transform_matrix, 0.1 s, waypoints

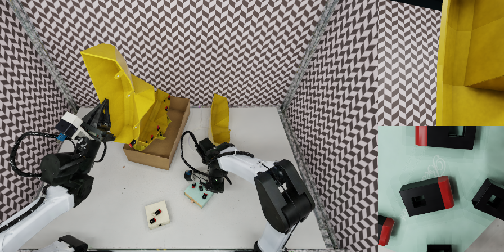R 252 -153 49, 0 1 -100, 99 -15 0, 13. L 297 165 469, 66 -39 65, -44 -89 -8, 3. Camera -117 -60 870, 64 1 -77, 0 -100 0
right matrix: 0.147 0.989 0.004 0.252 0.989 -0.147 0.006 -0.153 0.007 0.003 -1.000 0.049; gripper: 0.013
left matrix: -0.609 -0.443 0.657 0.297 0.231 -0.892 -0.388 0.165 0.759 -0.085 0.646 0.469; gripper: 0.003

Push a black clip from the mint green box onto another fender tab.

right matrix: 0.143 0.990 0.004 0.256 0.990 -0.143 -0.002 -0.151 -0.001 0.004 -1.000 0.060; gripper: 0.000
left matrix: -0.610 -0.439 0.660 0.298 0.231 -0.895 -0.382 0.166 0.758 -0.080 0.647 0.468; gripper: 0.000
